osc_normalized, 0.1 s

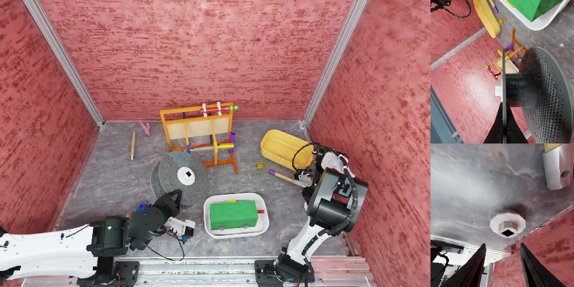R 224 -463 67, -25 -11 -96, 47 -88 -3, 53. L 184 54 247, 85 -43 -31, 1 60 -80, 3. Camera -131 -60 883, 63 -1 -77, -1 -100 0

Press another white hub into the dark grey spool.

[-0.002, 0.001, -0.022, 0.000, 0.000, 0.000, -0.17, -0.002, -0.002, 0.000, 0.000, 0.000, 0.000, 1.00]
